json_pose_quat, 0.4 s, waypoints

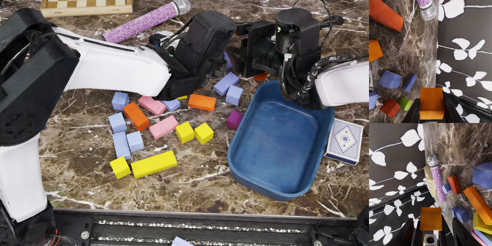R 395 -53 129, 73 59 -35, -43 -1 -90, 51. L 395 -14 131, 88 -20 -43, 44 -1 90, 29. Camera -147 20 702, 50 3 -87, 5 -100 0
{"right": {"position": [0.395, -0.053, 0.129], "rotation": [0.542, -0.687, 0.450, -0.175], "gripper": 0.051}, "left": {"position": [0.395, -0.014, 0.131], "rotation": [0.430, 0.640, 0.555, 0.313], "gripper": 0.029}}

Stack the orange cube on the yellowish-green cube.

{"right": {"position": [0.403, -0.049, 0.131], "rotation": [0.550, -0.679, 0.453, -0.174]}, "left": {"gripper": 0.017}}
